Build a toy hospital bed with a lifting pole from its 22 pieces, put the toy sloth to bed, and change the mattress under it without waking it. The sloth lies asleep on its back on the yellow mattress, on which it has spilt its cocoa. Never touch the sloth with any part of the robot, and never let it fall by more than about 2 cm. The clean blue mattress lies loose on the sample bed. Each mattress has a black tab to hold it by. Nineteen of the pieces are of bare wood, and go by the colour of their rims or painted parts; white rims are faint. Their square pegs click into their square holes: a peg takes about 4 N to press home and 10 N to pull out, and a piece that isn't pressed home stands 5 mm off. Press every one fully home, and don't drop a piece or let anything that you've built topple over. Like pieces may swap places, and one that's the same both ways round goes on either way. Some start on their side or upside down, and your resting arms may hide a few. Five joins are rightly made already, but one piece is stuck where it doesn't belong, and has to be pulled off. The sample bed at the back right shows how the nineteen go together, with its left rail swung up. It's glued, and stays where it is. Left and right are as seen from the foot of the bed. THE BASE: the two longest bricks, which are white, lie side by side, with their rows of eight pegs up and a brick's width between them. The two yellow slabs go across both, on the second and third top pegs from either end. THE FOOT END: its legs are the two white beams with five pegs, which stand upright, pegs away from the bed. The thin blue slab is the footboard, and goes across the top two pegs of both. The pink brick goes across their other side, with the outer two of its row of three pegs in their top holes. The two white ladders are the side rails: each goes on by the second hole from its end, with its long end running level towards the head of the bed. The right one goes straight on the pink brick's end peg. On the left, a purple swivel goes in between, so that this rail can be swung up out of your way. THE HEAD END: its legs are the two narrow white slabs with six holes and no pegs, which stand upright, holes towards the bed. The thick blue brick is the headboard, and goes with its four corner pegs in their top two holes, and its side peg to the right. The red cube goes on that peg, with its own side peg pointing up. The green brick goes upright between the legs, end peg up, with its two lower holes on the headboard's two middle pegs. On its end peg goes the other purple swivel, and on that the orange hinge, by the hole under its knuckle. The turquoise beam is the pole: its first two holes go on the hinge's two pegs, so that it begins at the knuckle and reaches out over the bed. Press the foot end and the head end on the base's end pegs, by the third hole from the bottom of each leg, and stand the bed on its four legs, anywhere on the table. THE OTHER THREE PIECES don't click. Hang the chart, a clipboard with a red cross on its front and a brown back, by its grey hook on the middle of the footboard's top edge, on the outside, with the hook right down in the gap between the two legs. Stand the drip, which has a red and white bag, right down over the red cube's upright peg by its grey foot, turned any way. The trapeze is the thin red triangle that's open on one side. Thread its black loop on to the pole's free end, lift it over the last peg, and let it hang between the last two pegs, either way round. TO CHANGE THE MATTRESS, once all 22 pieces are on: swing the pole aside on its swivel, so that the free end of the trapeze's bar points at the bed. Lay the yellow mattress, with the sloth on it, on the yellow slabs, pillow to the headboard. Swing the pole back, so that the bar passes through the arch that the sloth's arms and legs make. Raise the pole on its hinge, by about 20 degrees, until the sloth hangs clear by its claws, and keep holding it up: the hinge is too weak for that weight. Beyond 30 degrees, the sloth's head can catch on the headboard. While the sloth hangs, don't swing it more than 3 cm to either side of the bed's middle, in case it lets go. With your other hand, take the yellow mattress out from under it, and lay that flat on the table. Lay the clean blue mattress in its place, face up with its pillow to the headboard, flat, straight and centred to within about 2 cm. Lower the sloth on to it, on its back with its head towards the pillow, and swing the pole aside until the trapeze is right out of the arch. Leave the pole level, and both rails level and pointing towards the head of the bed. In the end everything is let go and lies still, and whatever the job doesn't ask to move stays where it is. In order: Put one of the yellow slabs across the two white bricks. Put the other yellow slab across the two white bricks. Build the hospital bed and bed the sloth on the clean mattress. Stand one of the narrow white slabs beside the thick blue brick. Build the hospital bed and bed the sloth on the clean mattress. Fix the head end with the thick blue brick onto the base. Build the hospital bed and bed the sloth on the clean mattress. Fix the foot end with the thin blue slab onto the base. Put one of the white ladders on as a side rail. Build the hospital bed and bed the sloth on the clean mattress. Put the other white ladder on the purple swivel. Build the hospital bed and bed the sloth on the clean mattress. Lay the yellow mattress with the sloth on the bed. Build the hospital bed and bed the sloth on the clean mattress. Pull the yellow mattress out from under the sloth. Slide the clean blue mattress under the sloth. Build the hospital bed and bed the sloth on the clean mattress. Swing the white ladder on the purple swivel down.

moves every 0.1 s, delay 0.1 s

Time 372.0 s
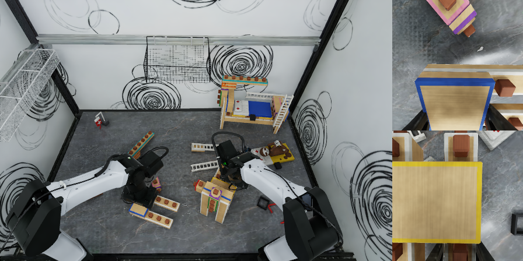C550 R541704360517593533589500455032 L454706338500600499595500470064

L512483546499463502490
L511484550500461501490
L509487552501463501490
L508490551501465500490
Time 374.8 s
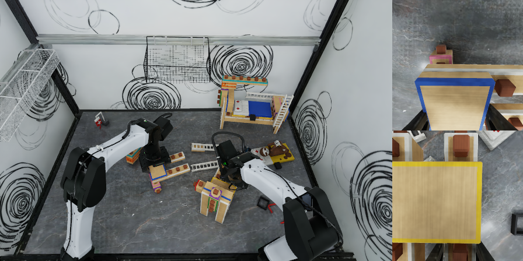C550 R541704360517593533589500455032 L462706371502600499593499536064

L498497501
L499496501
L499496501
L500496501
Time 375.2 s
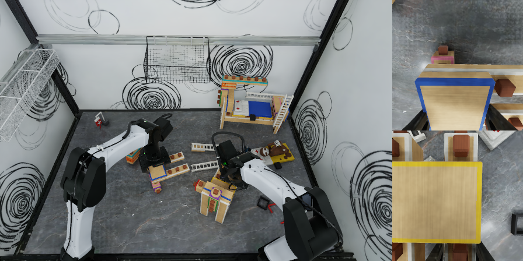C550 R541704360517593533589500455032 L462706371501600499593500537064

L500496500
L500499500
L499502500501499499490
L499503500
L500501500
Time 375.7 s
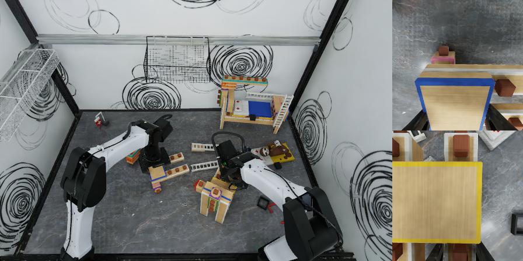C550 R541704360517593533589500455032 L462708371501600499593500538064

L500499501
L500497501
L500497500501499499490
L500495501
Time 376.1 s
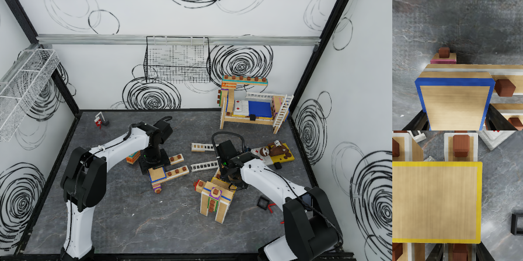C550 R541704360517593533589500455032 L461710371500600499593500538064

L500495500
L500495500
L500495500
L500494500
L500494500
L500494500
L500494500
L500494500
L500494500
L500495500
L500496500
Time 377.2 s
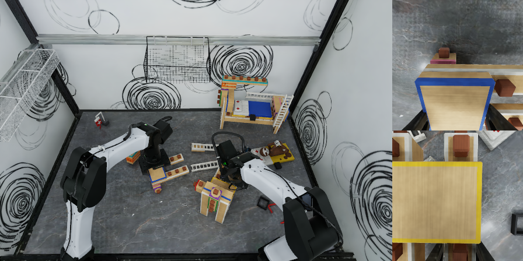C550 R541704360517593533589500455032 L461710371501600499592500539064

L500498500
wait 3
L500500500
L500502501
L500505500
L501507499
L500508498499500501490
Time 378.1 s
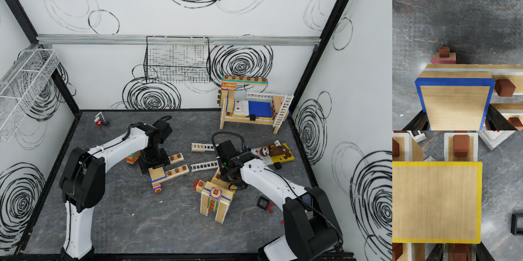C550 R541704360517593533589500455032 L461709371501600500592499539064

L499507498
L499507500500500501490
L499507502502500501490
L501507502
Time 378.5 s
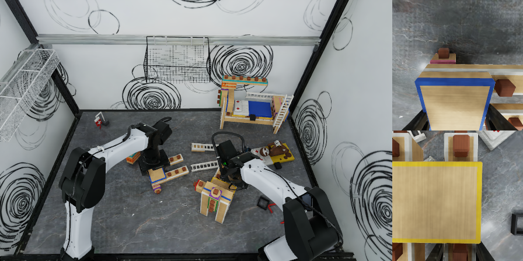C550 R541704360517593533589500455032 L461710370501600500592499539064

L503507503502500500490
L502507501500500500490
L502507498
L500507497499500501490
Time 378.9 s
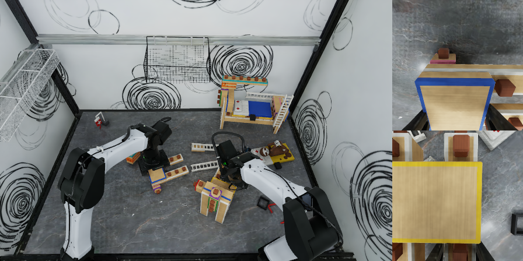C550 R541704360517593533589500455032 L461710370501600501592498539064

L499506496498500502490
L499506498499500502490
L499506499
L501506500500500501490
L502506501
L502506501
L501506501499500501490
L501506501
L501506501
L501506501
L501506501
L500500500500500500490
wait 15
L500503499499500501490
L499507498
L499510497497500501490
L499513496497500502490
L498516495496500502490
L498520494495500503490
L498523493494500503490
L497526492493500503490
L497529491493500504490
L497532490492500504490
L496535490491500504490
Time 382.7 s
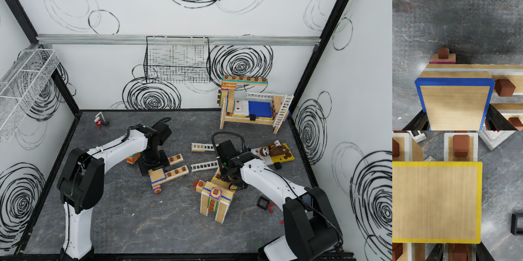C550 R541704360517593533589500455032 L461710370502600501592498539064

L496537489490500505490
L496535489491500505490
L496533489491500504490
L498525492493500503490
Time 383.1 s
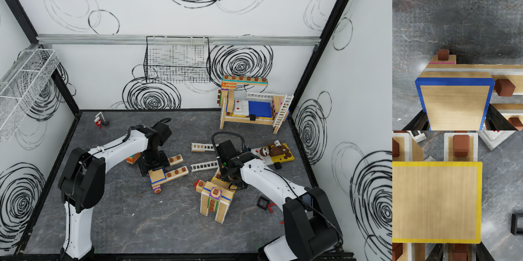C550 R541704360517593533589500455032 L461711370501600500592499540064

L499516495495500502490
L500508498498500502490
L501500500500500501490
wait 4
R500496498499500500490 L499496499498500501490
R501492497497500499490 L498492497497500502490
R502485496497500499490 L498485496497501502490
R502479495496500499490 L498481496497501502490
R502475492495500499490 L498476497
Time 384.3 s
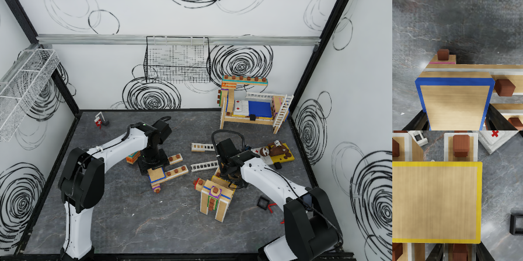C550 R541701361517592534589500455032 L460708370500600499592500540064

R503471488494499498490 L498471497499501501490
R502465487494496499490 L500465501503501498490
R501460486495493500490 L502461504507501496490
R501460485498484502490 L504450506512501493490
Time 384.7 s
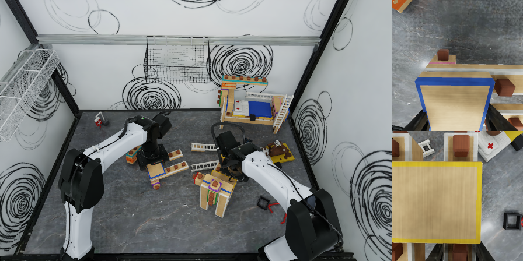C550 R540693362518592534589500455032 L461701371500600499592500540064

R500461483500476504490 L506438509517501490490
R500464479501471504490 L505426509521501488490
R498467479502468504490 L505422509523502487490
R495470479504467503490 L506422505524506487490
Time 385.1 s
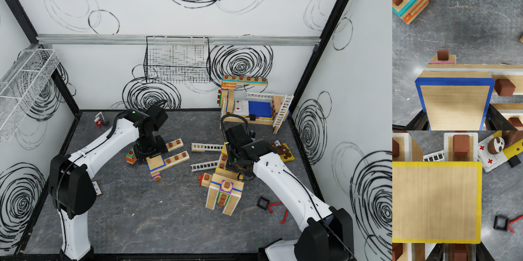C550 R542680360509590542596504471032 L462686373508599512591487539064

R494472480506466502490 L507425503525510487490
R493475479508467501490 L510433499525517489490
R493479478508467500490 L514438498526523491490
R492484478508467498490 L518447497525527493490
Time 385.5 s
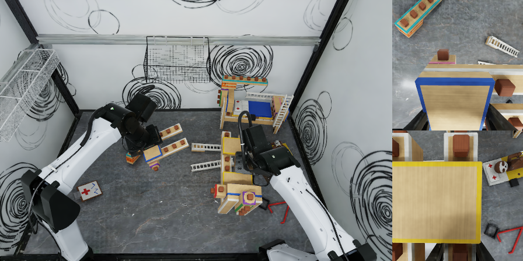C550 R544669357497585553600505497032 L462667372519593530591472529064

R490485480509467497490 L520455496524529494490
R488487481509467496490 L520464496523530496490
R487488481510467496490 L520469495523530497490
R486491482510466495490 L521470495524531498490
